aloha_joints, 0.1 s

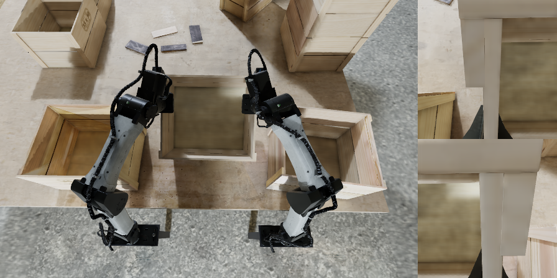R joints 24 110 124 -68 17 20, 449 -160 299, 64 -3 -77, -3 -100 1, 7. L joints -21 107 119 -64 -12 -16, 453 170 298, 65 -3 -76, -3 -100 1, 7. Camera 3 2 952, 41 0 -91, 1 -100 0
[-0.373, 1.868, 2.085, -1.109, -0.215, -0.277, 0.07, 0.426, 1.912, 2.166, -1.183, 0.290, 0.350, 0.07]

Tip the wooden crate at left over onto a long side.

[-0.371, 1.805, 2.027, -0.961, -0.250, -0.258, 0.00, 0.438, 1.855, 2.107, -1.024, 0.329, 0.337, 0.00]
